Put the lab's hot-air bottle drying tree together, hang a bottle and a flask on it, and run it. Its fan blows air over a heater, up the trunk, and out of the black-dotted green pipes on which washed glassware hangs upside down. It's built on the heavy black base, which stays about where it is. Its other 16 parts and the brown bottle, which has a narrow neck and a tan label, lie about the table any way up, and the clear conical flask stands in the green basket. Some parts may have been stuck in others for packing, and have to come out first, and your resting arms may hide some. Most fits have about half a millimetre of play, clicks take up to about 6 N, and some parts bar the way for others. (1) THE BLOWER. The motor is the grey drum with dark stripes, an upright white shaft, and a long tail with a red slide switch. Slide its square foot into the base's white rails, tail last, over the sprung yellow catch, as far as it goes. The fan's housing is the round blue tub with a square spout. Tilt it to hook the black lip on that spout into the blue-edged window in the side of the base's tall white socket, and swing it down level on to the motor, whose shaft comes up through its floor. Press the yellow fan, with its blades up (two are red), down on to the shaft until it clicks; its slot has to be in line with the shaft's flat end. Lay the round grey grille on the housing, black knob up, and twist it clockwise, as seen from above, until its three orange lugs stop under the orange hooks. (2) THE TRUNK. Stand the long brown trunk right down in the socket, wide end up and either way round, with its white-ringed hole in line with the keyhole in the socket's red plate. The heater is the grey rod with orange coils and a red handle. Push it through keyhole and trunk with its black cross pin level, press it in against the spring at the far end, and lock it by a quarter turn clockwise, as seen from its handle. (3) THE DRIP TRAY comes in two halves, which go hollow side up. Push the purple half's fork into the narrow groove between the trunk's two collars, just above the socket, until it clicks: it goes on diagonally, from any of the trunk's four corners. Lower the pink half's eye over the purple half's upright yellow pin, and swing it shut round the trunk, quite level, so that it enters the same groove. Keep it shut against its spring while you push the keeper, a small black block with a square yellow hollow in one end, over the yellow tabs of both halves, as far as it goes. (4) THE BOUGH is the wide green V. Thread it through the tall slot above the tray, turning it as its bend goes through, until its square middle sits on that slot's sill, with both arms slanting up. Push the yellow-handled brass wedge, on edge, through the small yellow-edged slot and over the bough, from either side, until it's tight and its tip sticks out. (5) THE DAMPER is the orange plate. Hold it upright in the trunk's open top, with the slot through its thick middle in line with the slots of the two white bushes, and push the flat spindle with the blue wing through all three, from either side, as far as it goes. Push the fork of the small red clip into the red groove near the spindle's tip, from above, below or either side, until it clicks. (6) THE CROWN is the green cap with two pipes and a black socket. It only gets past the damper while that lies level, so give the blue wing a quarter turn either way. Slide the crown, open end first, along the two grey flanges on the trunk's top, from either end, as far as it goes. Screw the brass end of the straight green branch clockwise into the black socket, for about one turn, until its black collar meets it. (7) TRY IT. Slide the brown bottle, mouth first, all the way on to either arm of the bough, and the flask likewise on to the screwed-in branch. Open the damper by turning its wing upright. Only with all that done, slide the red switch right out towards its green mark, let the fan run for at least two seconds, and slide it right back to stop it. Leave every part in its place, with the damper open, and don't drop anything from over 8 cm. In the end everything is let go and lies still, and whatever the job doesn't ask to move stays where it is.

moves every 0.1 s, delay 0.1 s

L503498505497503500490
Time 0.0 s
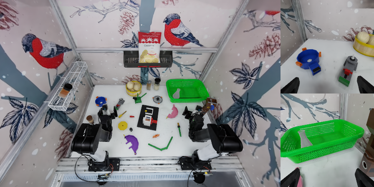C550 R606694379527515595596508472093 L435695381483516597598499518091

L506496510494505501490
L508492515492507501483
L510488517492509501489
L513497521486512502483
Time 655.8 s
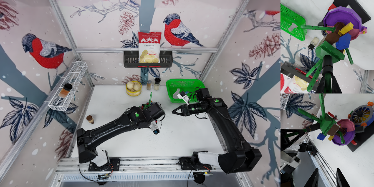C550 R552655347418555514554569548030 L512655348515571569410538481011

L500499503503510510500
L500499503502504504500
L500499503
L500499503
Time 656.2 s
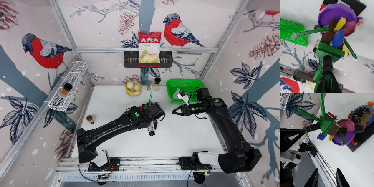C550 R552655347418555514554569548030 L512655348515571569405530490011

L500498502
L500498502
L500499502
L501499502
L500499502
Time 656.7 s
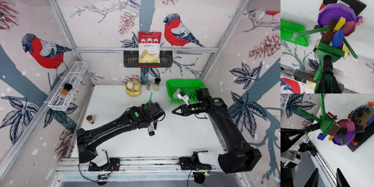C550 R552655347418555514554569548030 L512655348515571569405530490011

L500499502
L500499502
hold
hold
L500499500500499499515
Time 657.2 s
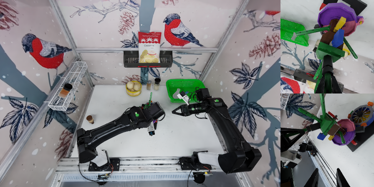C550 R552655347418555514554569548030 L512655349515570569405530490012

L500499500500499499515
L500499500500500500510
hold
L500501498
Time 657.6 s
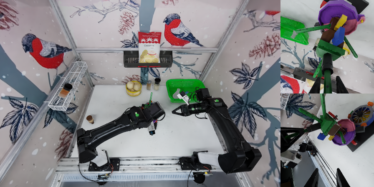C550 R552655347418555514554569548030 L512655349515569570406531489024

L500501498
L500501498496486484500
L500501498492470468500
L500501498489457455500
L500501498488450448500
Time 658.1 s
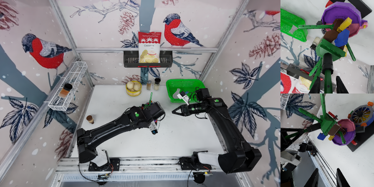C550 R552655347418555514554569548030 L512655349515569570424553464024

L500501498487447445500
L500501498487446443500
L500501498487445442500
L500501498486445442500
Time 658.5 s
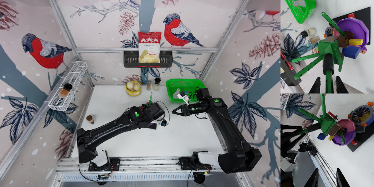C550 R552655347418555514554569548030 L512655349515570570487572432024

L500501498486444442500
L500501498486444441500
L500501498486444441500
L501501499486444441500
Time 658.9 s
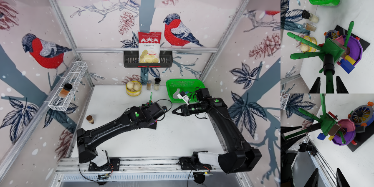C550 R552655347418555514554569548030 L512655349515570570560550437024

L500501499490459457494
L500501499493474473494
L500501499496487486489
L500501499498494493490
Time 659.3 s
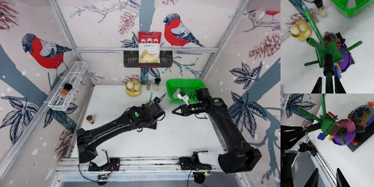C550 R552655347418555514554569548030 L512655348515570570585526455016

L500501499499497497492
L500500499499499499494
L500500499500500500495
L500500499500500500495
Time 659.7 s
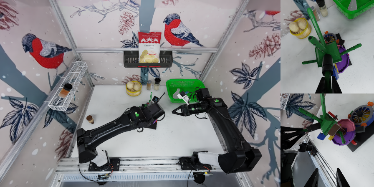C550 R552655347418555514554569548030 L512655348516570570587523457011

L500500499502511512504
L500500499505522523500
L500500499507532533500
L500500500508537538500
